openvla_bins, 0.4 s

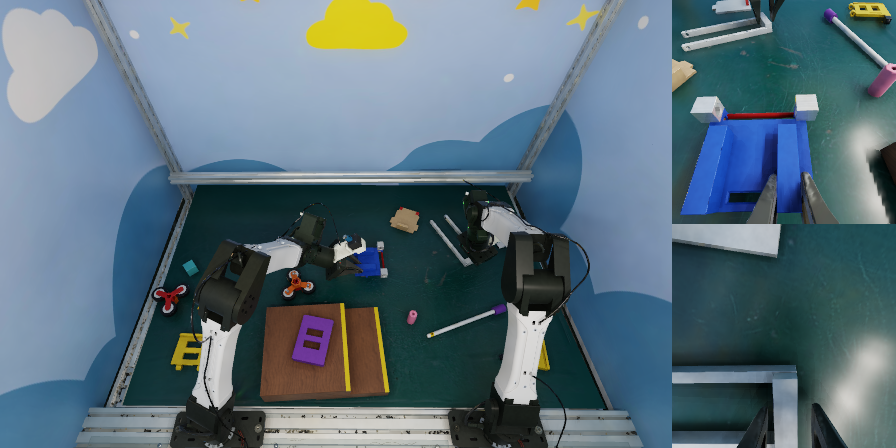R 413 101 1031, 25 52 82, 40 71 -58, 33. L 63 122 973, 87 30 40, 3 77 -63, 15. Camera 892, -1 -63 -78

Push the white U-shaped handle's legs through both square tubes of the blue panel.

129 128 128 128 128 128 91 128 128 128 128 128 128 0
